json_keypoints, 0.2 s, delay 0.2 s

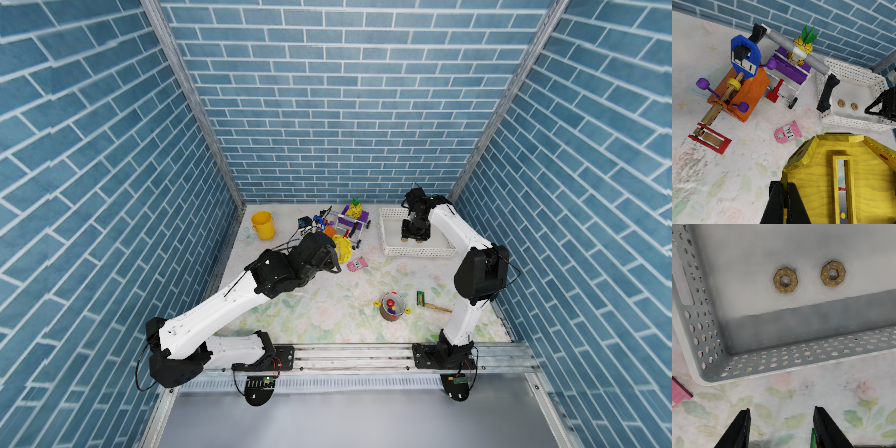R 398 -243 154, 22 -7 -97, -22 -98 2, 46. L 230 102 310, 74 -26 -62, -2 -93 37, 4. Camera -138 74 864, 65 -1 -76, -1 -100 1
{"right": {"points": [372.1, -234.8, 270.6, 405.5, -211.4, 153.1, 391.1, -275.6, 154.6]}, "left": {"points": [140.8, 134.2, 383.9, 229.6, 91.3, 314.4, 230.2, 113.5, 305.6]}}

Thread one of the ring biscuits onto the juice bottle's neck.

{"right": {"points": [438.5, -256.3, 247.3, 461.8, -221.0, 129.7, 456.9, -290.6, 128.6]}, "left": {"points": [140.7, 134.2, 383.8, 229.5, 93.1, 313.6, 230.0, 111.7, 306.2]}}
